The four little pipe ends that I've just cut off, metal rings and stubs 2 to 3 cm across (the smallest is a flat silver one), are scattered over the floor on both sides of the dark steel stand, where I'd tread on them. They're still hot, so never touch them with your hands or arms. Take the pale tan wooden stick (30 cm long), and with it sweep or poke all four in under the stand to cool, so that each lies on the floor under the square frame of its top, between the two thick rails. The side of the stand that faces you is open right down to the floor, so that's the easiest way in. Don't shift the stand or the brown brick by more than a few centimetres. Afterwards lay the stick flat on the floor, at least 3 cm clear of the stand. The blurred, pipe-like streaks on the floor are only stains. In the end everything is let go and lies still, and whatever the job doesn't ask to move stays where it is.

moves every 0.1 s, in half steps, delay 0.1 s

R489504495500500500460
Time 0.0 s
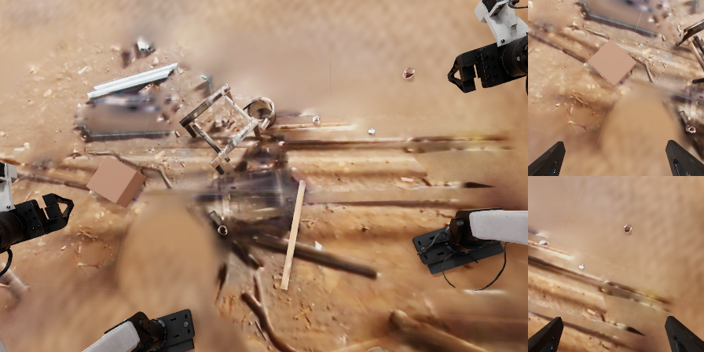C570 R585637344488587547596498527086 L372639284488587547597500525094

R480508491500498500460
R452520478500490500469
R428526465502484500489
R399534449504462501494
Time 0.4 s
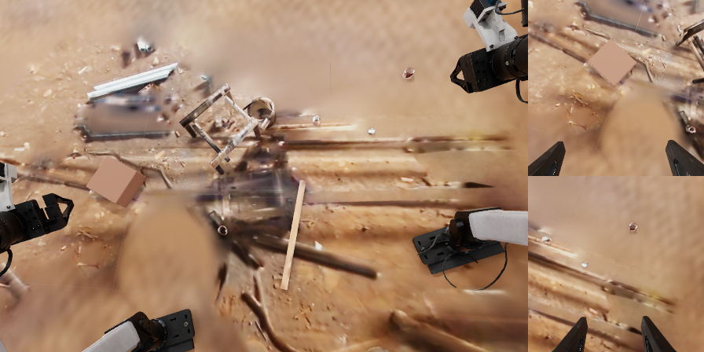C570 R578641342486589544594498534046 L372639284488587547597500525094

R383538446505444503500
R382540450505430503500
R387540455503420503500
R392536460505412505500
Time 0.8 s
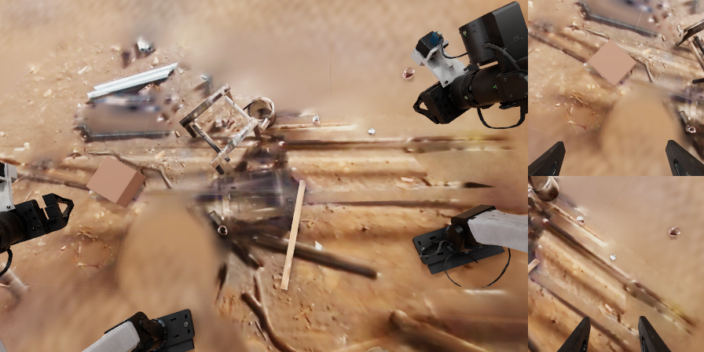C570 R560649333472589536578499563046 L372639284488587547597500525094

R395534459504406507500
R397538459503402507500
R397540457501398504500
R401542456501396506500
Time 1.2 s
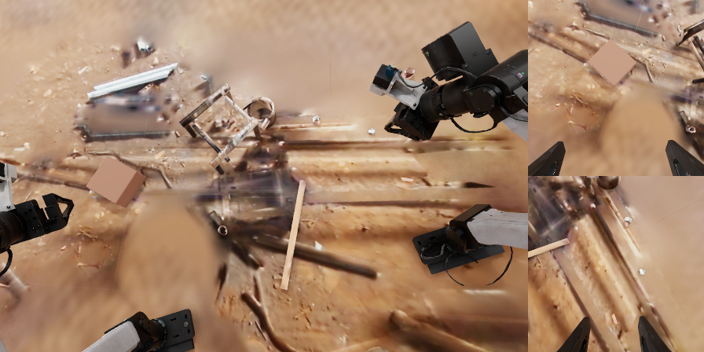C570 R544656327457589517536499593046 L372639284488587547597500525094

R408542454501396506500
R413542451500396508500
R415540449498394508500
R417536450500394508500
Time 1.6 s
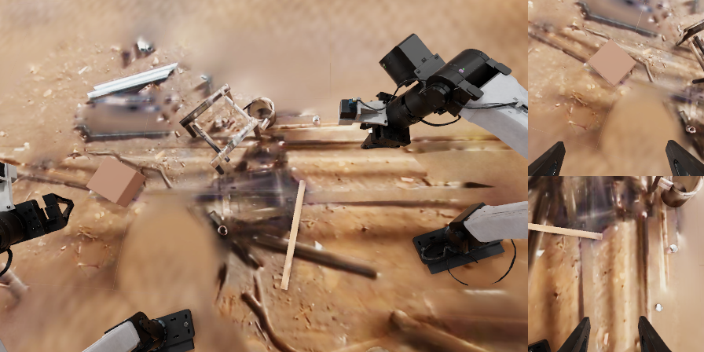C570 R533664322455589496493501600046 L372639284488587547597500525094

R419530450500394510500
R425534445498394510500
R429538444494396507500
R434548441493396504500
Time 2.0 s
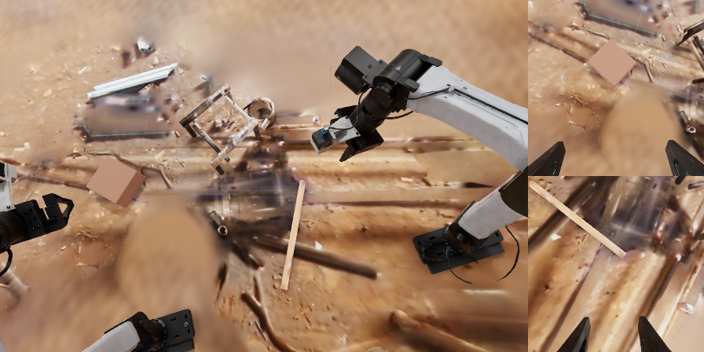C570 R519672319460588475444498583046 L372639284488587547597500525094

R438554440491396504500
R441570437489398502500
R443582437489400502500
R455594440488420499500
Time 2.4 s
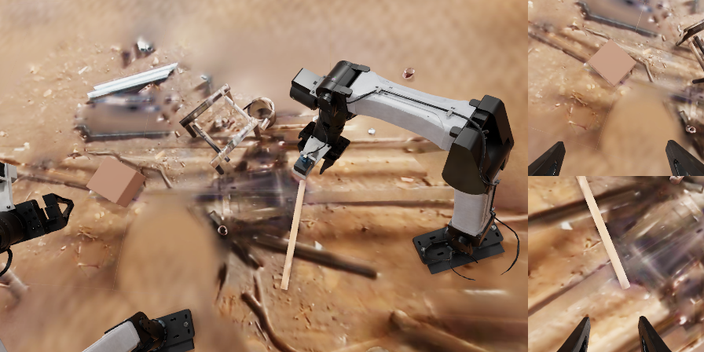C570 R505684314477588459411497545046 L372639284488587547597500525094

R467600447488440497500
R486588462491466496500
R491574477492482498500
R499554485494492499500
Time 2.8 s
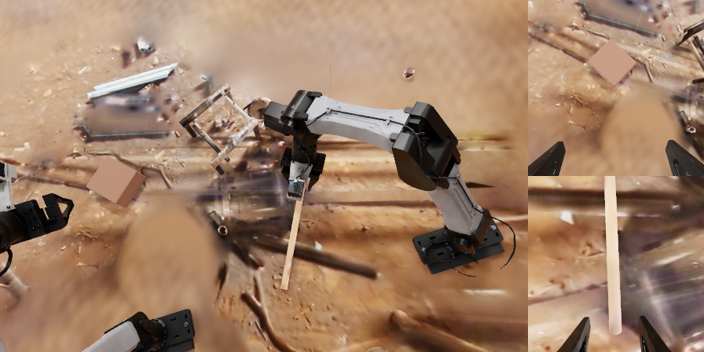C570 R499699309487587453403497522046 L372639284488587547597500525094

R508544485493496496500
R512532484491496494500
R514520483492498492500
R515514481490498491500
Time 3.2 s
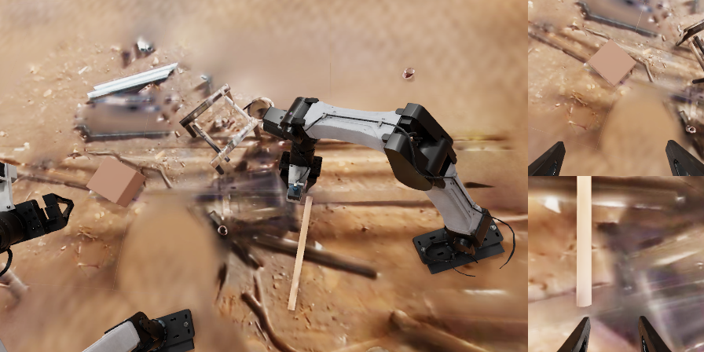C570 R497704310485588454402495521046 L372639284488587547597500525094

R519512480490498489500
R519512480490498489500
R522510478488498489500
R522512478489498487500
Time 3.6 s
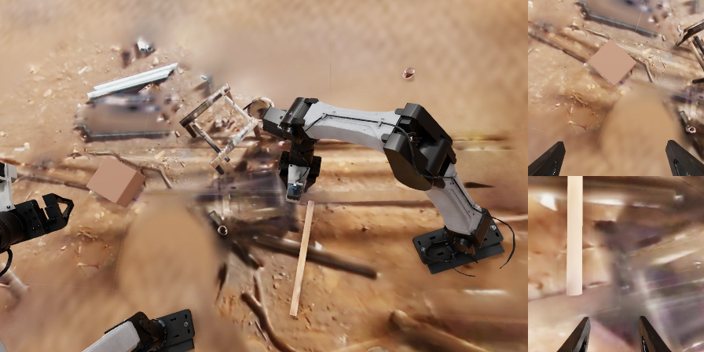C570 R497704310485588455402494521046 L372639284488587547597500525094

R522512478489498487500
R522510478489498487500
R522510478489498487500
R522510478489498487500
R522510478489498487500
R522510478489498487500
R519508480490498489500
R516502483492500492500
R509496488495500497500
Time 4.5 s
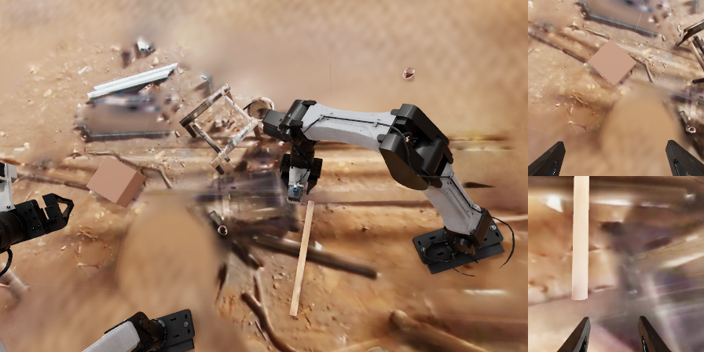C570 R499705308489587452402498520046 L372639284488587547597500525094

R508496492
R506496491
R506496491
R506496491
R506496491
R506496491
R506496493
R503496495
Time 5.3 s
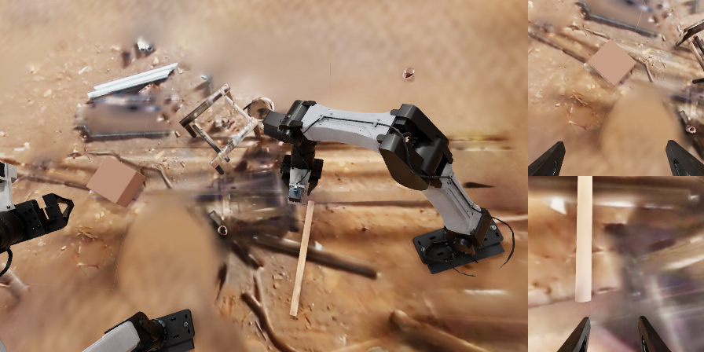C570 R500706308490587451402500520046 L372639284488587547597500525094

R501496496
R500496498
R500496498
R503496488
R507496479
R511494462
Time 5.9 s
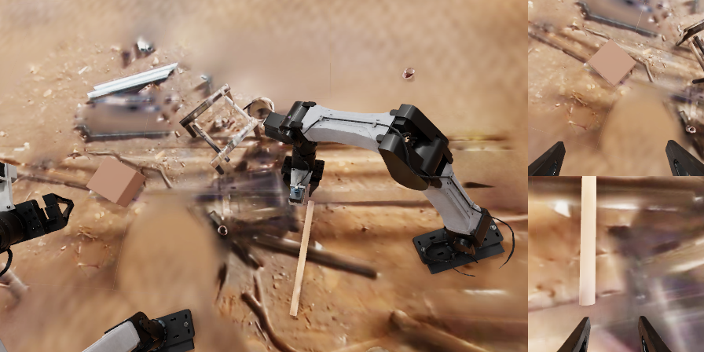C570 R502707306492586449402503520046 L372639284488587547597500525094

R509484453503502507500
R504472449505502512500
R497466450507504514500
R490470463508506516500
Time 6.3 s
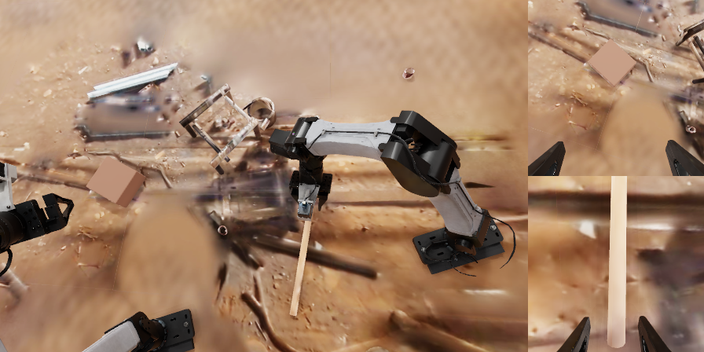C570 R507708295496585448402506517046 L372639284488587547597500525094

R488476474507506514500
R483478492507506514500
R479480503505506514500
R480478508505506512500
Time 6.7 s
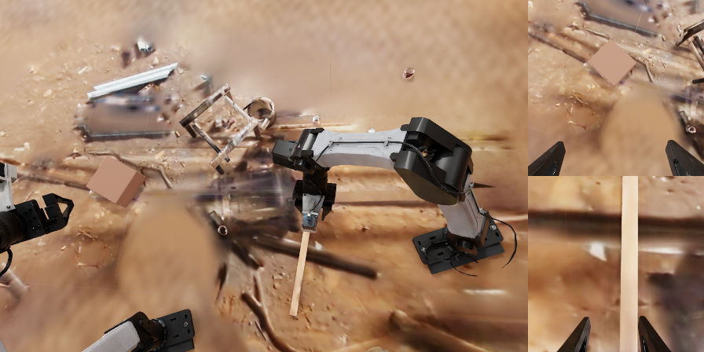C570 R507708291495586449402505518046 L372639284488587547597500525094

R482478508505506512500
R484478508504504511500
R484478508504504511500
R484476508504504511500
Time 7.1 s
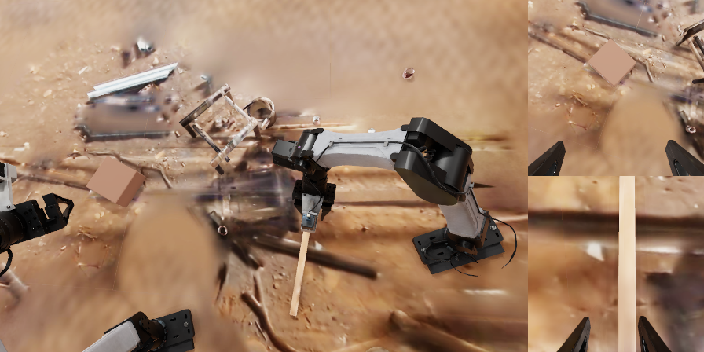C570 R507708291494586448402505519046 L372639284488587547597500525094

R484476508504504511500
R484476508504504511500
R484476508505504512500
R484478508505504512500
R486480507504502509500
R490484506503502507500
R490486506503502507500
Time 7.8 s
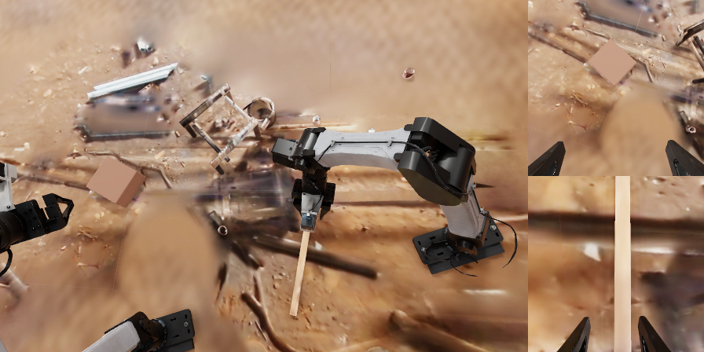C570 R506707291492586449402503519046 L372639284488587547597500525094

R490486506503502507500
R490486506503502507500
R490486506503502507500
R491486504503502507500
R491488504503502505500
R493490503
R495494503
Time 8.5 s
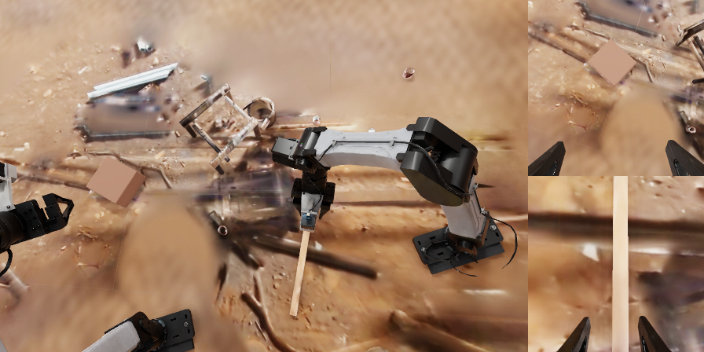C570 R506706291491586450402501520045 L372639284488587547597500525094

R495494503
R495494503
R495494503
R495494503
R495496503
R497498503
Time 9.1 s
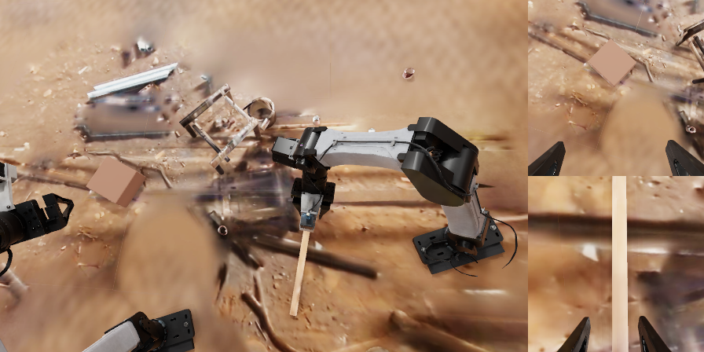C570 R506705292491586450402501520045 L372639284488587547597500525094

R497498503
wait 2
R498506501
R498512501
R498514501
R500518502
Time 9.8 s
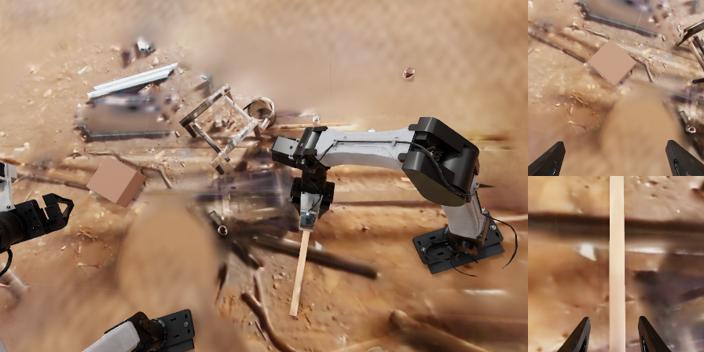C570 R505705292489586451402499520045 L372639284488587547597500525094

R502524500
R504526499
R507532497
R507536496
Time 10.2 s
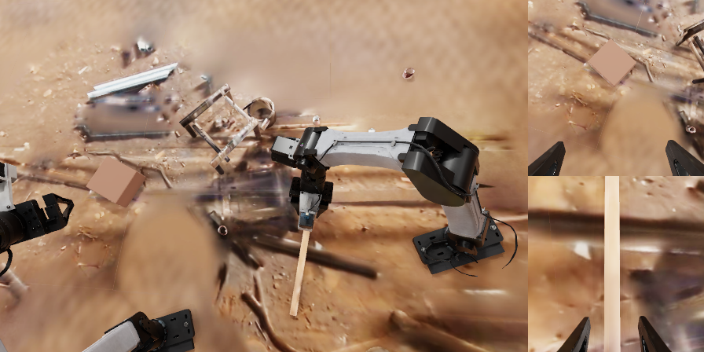C570 R504706292488587452402497520045 L372639284488587547597500525094

R509536496497500495500
R509538496497500493500
R509540496497500493500
R509540496496500493500
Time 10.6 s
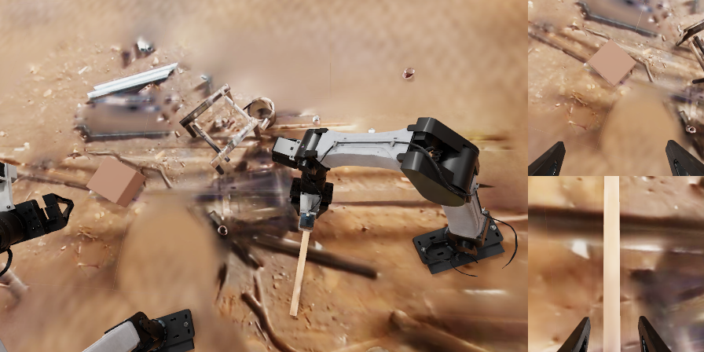C570 R504707292487587452402496520045 L372639284488587547597500525094

R511544496496500493500
R511548496496500491500
R512548493496500491500
R512550493496500491500
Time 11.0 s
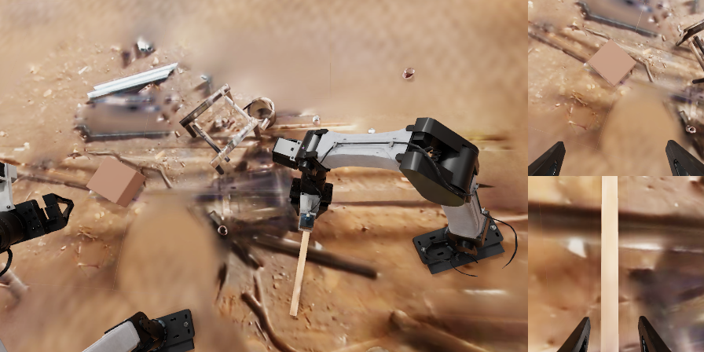C570 R503709293486587452402495520045 L372639284488587547597500525094

R512552495496500491500
R512550495496500491500
R512550495494500490500
R514552495494500490500
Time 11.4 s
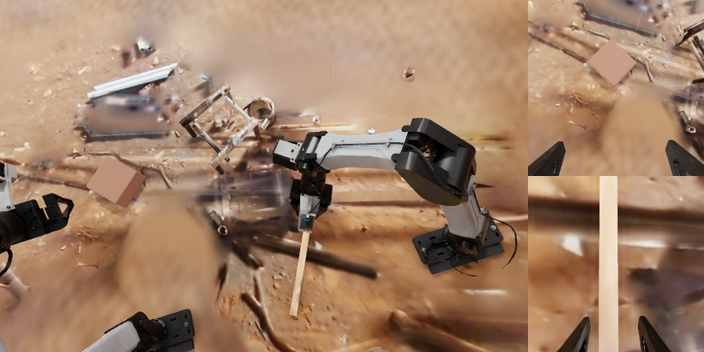C570 R503712293486587452402495520045 L372639284488587547597500525094

R514548495494500490500
R514546493496498491500
R516546493496498489500
R500500500500500500500
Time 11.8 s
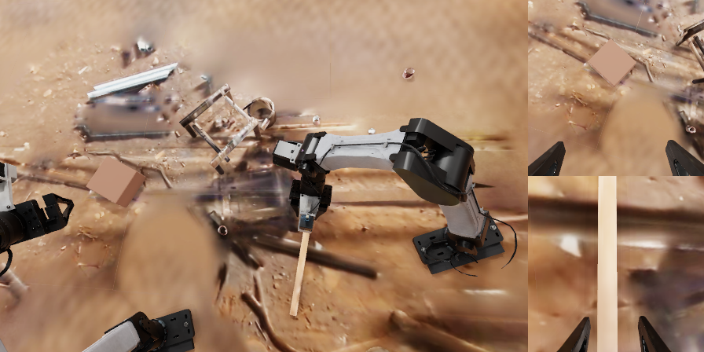C570 R503712292485586452402495521045 L372639284488587547597500525094

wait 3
R513504499498496489460
R523506499499494479460
R522508501499494479476
R520516501498496481486
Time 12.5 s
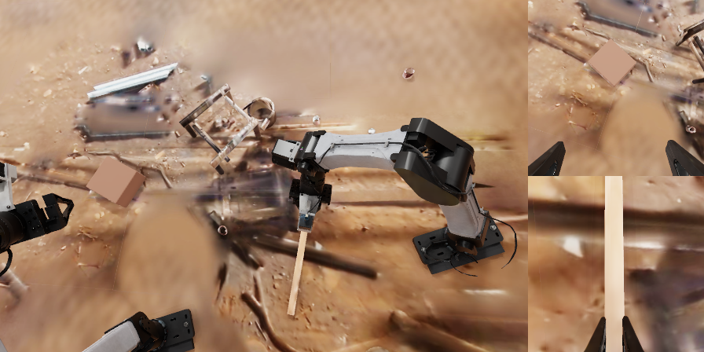C570 R503709293487587452402496520015 L372639284488587547597500525094

R523526497498496483486
R521528497497498485486
R511518507499512494490
R503510515502526500490
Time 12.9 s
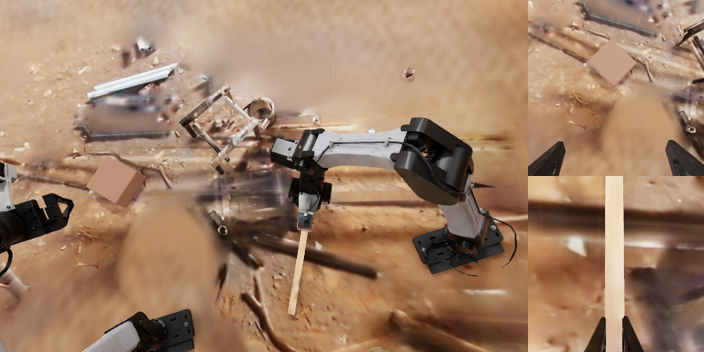C570 R504709293489587452402499521015 L372639284488587547597500525094

R516492510498544501490
R525466508493558503490
R540446514497574503490
R550440514498584501490
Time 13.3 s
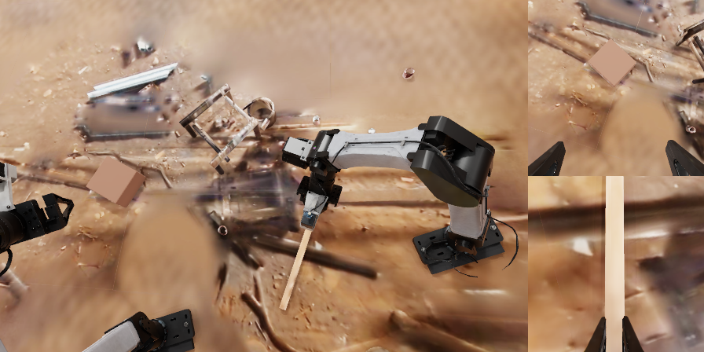C570 R510706293478587455410500544015 L372639284488587547597500525094

R562450515500590498490
R563460521503594495490
R561470521504596493490
R559474518502598492490
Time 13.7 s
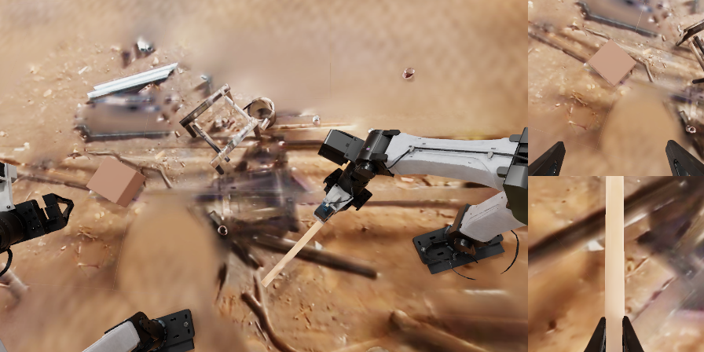C570 R522696292462587470437499578015 L372639284488587547597500525094

R553478510501596494490
R548480507501596496490
R550488508499596496490
R553496509497598493490
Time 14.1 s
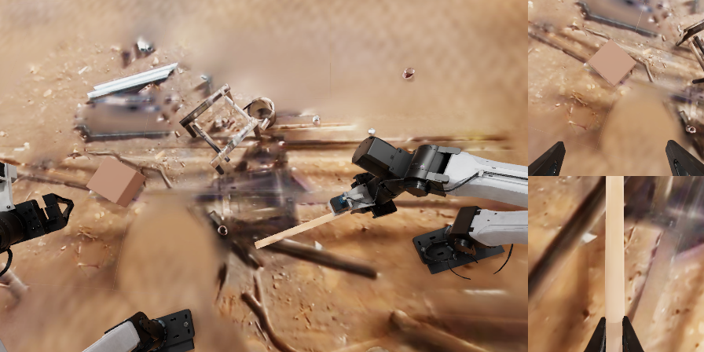C570 R532691290453588489476499597015 L372639284488587547597500525094

R561506512498600489490
R565512511499600485490
R557512518502600490490
R547508526507600496490
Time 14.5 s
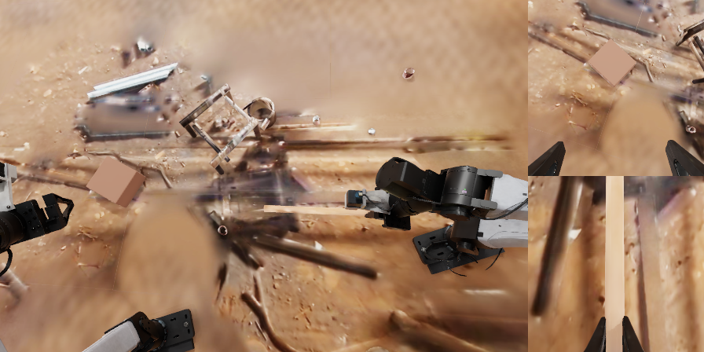C570 R541690286456589507518501598015 L372639284488587547597500525094

R533506533510600500490
R527504535514600503490
R514500536515598508490
R503494538516596510490
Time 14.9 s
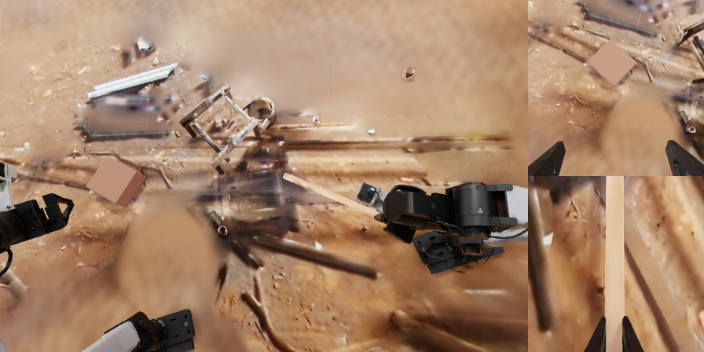C570 R545690285462589524555500584015 L372639284488587547597500525094

R495490538518596512490
R489484537519594517490
R485484538520592521490
R487492538520592521490
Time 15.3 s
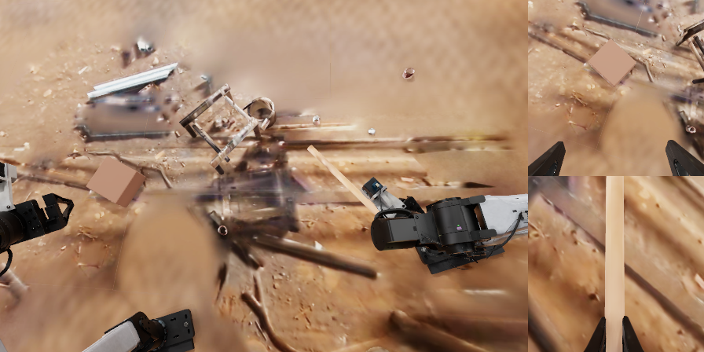C570 R545693286478589539583496555015 L372639284488587547597500525094

R488500542521592517490
R487506544519592515490
R490512549520592511490
R490516551520592509490
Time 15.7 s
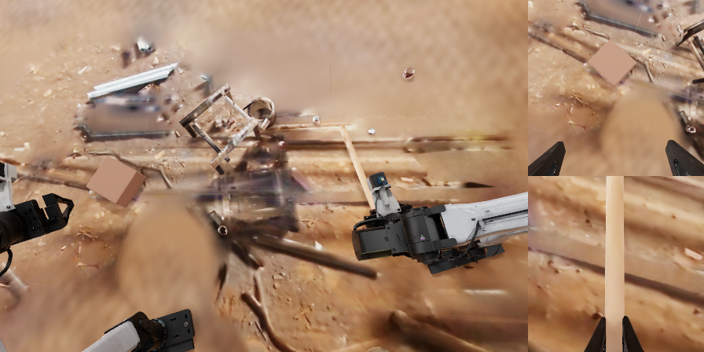C570 R543696289495588548599498515015 L372639284488587547597500525094

R492526550514592503490
R496534542506588499490
R497534538502576499490
R500534533501564496490
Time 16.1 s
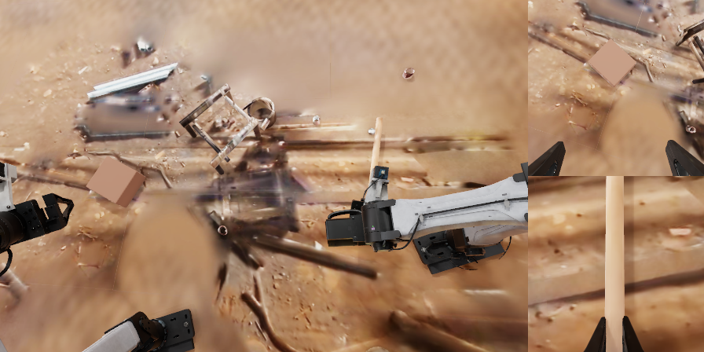C570 R540702296518588544594498465015 L372639284488587547597500525094

R489532530502544500490
R477532527503528505490
R487540522503510503490
R498548516502498499490
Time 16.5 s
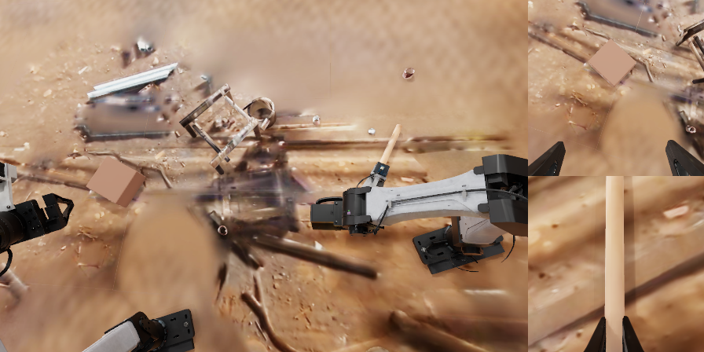C570 R538706299522589539587499452015 L372639284488587547597500525094

R508532516508494494490
R518516519511492486490
R510508517511494488490
R508508516511494490490
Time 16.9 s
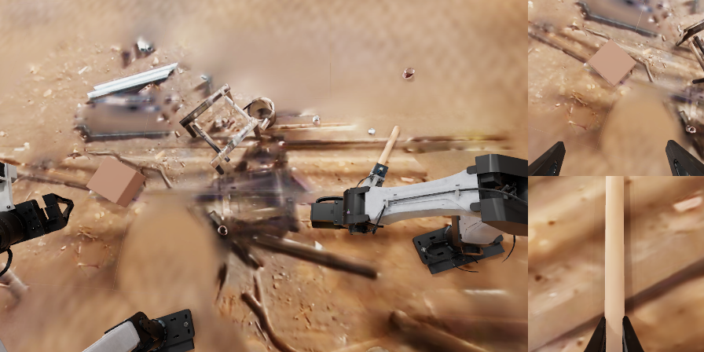C570 R538708299521589540588500452015 L372639284488587547597500525094

R508508516511494490490
R510508517511494490490
R510508517511494490490
R510508517511494490490
R510508517509494490490
R510508517509494490490
R511506515509496490490
R509506514509496490490
R511506515509496490490
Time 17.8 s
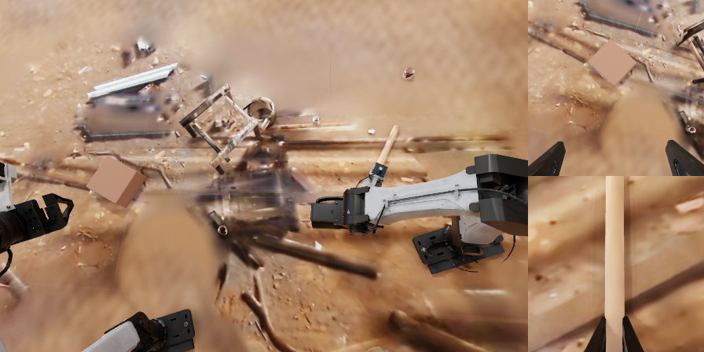C570 R538709299521589540588500453015 L372639284488587547597500525094

R509504514509496490490
R509504514508498492490
R509504514508498492490
R509504514508498492490
R509504514508498492490
R509504514508498492490
